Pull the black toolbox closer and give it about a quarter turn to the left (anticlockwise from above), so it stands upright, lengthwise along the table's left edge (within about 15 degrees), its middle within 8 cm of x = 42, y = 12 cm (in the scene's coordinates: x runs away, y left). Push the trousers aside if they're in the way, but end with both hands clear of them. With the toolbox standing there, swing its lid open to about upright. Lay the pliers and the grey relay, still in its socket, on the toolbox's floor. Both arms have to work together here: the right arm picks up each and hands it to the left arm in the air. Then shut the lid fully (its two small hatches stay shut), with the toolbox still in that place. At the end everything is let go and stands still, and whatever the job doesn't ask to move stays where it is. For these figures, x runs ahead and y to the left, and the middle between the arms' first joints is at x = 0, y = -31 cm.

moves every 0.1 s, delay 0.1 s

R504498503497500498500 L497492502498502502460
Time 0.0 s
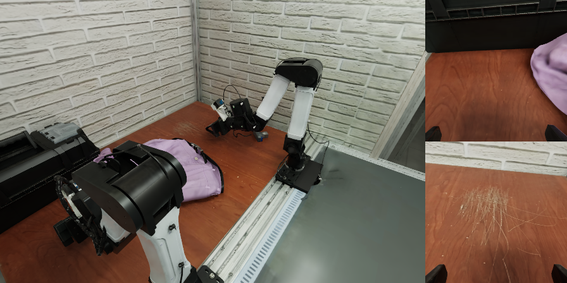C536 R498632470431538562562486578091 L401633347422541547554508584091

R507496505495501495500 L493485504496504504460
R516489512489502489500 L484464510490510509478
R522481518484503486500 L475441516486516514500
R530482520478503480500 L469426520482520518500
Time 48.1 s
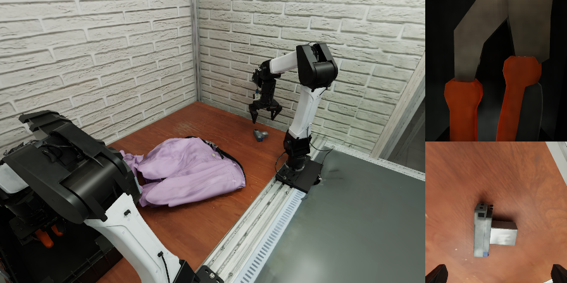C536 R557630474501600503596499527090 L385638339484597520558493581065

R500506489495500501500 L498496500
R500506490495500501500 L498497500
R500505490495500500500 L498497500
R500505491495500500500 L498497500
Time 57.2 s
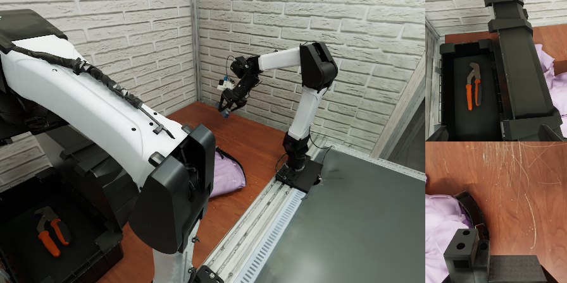C536 R508612466440580497559546566060 L415556343455570555575496567079

R448424478516476533490 L554487551511524507500
R453422474515476534490 L550483548515524507500
R457420472515475534490 L548478546517524507500
R463420468514475534490 L546474543521525505500
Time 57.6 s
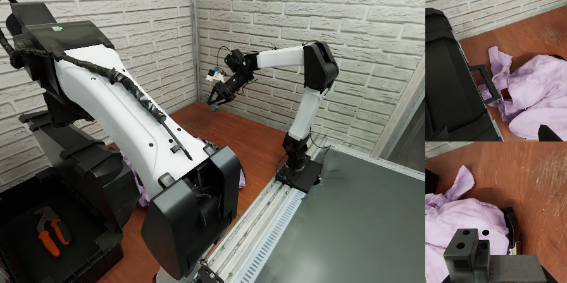C536 R495599458425565488531551580060 L434556360472564571591494541079

R467418464515474534490 L547471542523526504500
R472417460514474534490 L546469539525528502500
R477417458514474535490 L546465537527529501500
R483417456514473535490 L546462535529531500500
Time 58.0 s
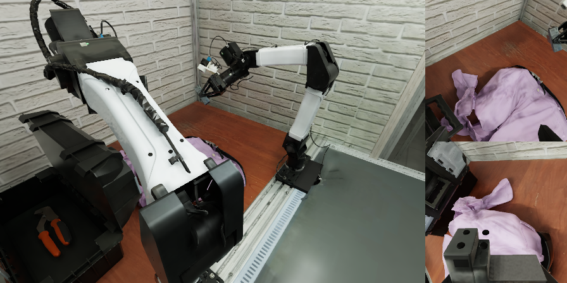C536 R486586447417548472500550587060 L449553373495550587598488513079

R489418454514473535490 L548461533530532500500
R494419452514473534490 L551460532531534500500
R500420450514473534490 L552460532531535499500
R508420447514472536490 L549462530530533499500
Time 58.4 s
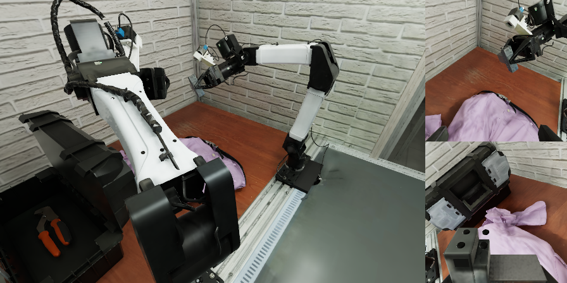C536 R482572435417531454469541586060 L463547383526527593596484478079

R514420446515471537490 L545466528528532498500
R519422447515471537490 L538470522525527498500
R522424449515472536490 L533470516523523499500
R523432455514476533490 L524473508518516500500
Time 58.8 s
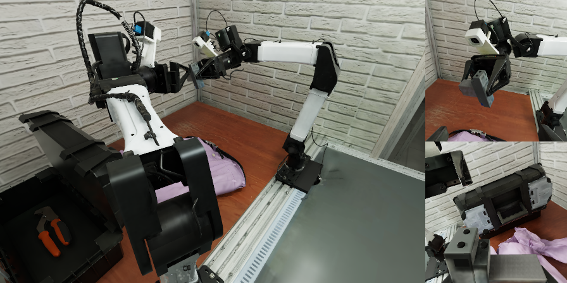C536 R482558420426516435439523576060 L475543394555505583583487446079

R524439460512479530490 L517476503515511501500
R521451471510485525490 L510481499511505502500
R518459479508489520490 L506487499507502501500
R515467487507493516490 L501489498505499501500
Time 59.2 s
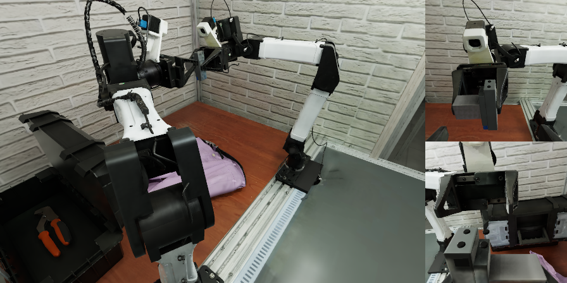C536 R485548410437507423423506563060 L480538395565495576576494435079

R513470491506496514490 L498490498503497501500
R507480497504499508490 L498491498502496501500
R502489501501502503490 L498492498502496501500
R502489501501502503490 L498492498502497501500
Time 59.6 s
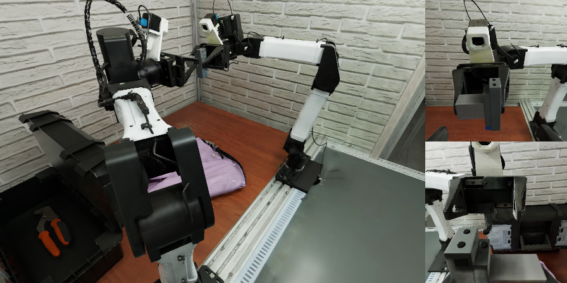C536 R486546409439506421421502561060 L481537395565495576575495435079

R502489501501502503490 L498491498503497501500
R502488501502502504490 L498491498503497501500
R502488501502502504490 L498491498503497501500
R502488500502502504490 L499491498503497501500
R502488500502502504490 L499491498503497501500
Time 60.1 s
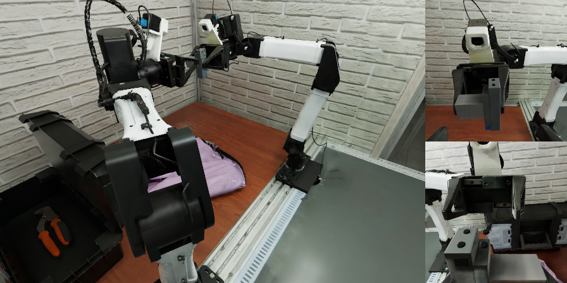C536 R486546409439506421421504562060 L481538395565495576575495435079

R503487500502501505490 L499491498503497501500
R503487500502501505490 L498491498503497501500
R503487500502501505490 L498491498503496501500
R503487500502501505490 L499491498503497501500
R503487500502501505490 L499491498503497501500
R503487500502501505490 L498491498503497501500
R503487500502501505490 L498491498503497501500
